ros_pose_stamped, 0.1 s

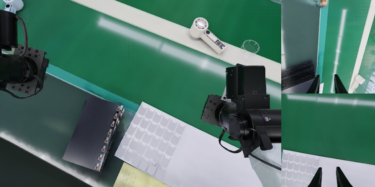R 282 -222 155, 41 -4 -91, -26 -96 -7, 26. L 349 236 204, 46 1 -89, 86 -24 44, 27. Camera 98 -30 699, 37 2 -93, 5 -100 0
right_pose: {position: {x: 0.2817, y: -0.2218, z: 0.1549}, orientation: {x: -0.968, y: 0.137, z: -0.211, w: 0.007}}
right_gripper: {position: 0.0261}
left_pose: {position: {x: 0.3486, y: 0.2360, z: 0.2039}, orientation: {x: 0.766, y: 0.599, z: 0.187, w: 0.141}}
left_gripper: {position: 0.0268}

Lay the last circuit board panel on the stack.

right_pose: {position: {x: 0.2926, y: -0.2282, z: 0.1536}, orientation: {x: -0.967, y: 0.121, z: -0.224, w: 0.016}}
right_gripper: {position: 0.0266}
left_gripper: {position: 0.0270}
